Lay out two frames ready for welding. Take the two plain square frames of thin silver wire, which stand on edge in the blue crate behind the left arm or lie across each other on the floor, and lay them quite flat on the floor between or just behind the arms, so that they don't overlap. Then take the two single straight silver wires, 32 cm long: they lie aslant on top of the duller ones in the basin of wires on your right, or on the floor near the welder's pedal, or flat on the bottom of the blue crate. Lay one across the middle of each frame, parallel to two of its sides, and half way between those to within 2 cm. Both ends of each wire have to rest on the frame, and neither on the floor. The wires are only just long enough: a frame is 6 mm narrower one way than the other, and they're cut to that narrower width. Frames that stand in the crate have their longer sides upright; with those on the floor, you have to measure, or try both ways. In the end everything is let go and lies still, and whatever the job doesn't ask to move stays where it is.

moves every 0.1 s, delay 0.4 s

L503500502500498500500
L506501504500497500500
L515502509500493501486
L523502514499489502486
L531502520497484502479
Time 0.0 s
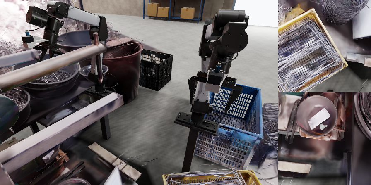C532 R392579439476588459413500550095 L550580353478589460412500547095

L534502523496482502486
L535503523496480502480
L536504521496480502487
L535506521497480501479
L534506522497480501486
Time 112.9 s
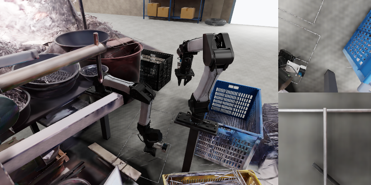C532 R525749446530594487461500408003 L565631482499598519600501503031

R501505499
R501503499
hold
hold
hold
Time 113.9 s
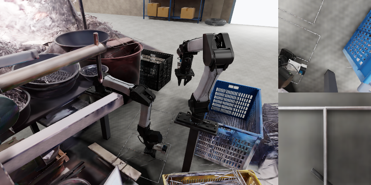C532 R525753446530594487461500408012 L565631482499598519600501503031

hold
R505495497499500499500
R510491494498500498500
R514487492498500497500
R519482489497500495500
R519479489497500495500
R519476490497500496500
R515465492498500496500
R512456494498500497500
R506445497499500498500
R505438497499500498500
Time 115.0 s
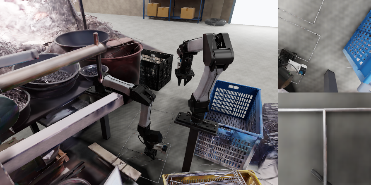C532 R526751446531594487460500408035 L565631482499598519600501503031

R505444497499500499500
R505455497
R505473497
R501486499
R502492499
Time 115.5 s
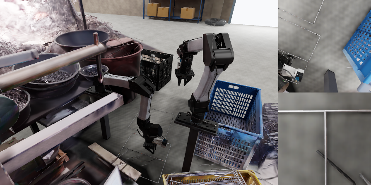C532 R524734447529595487461500408035 L565631482499598519600501503031

R504492498
R505492497
R505491497
R506492496
R505494497
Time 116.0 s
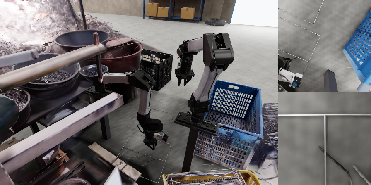C532 R524730447529595487461500408035 L565631482499598519600501503031

R502498498
hold
hold
hold
R498495500501501501500
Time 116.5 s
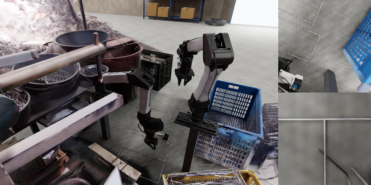C532 R526727446530594487461500408035 L565631482499598519600501503031

R496489501502501502500
R490472501503502504500
R486458501504503506500
R480444502505505508500
R476438503506506509500
R467438505507508511500
R461440506508509512500
R457442509508510513496
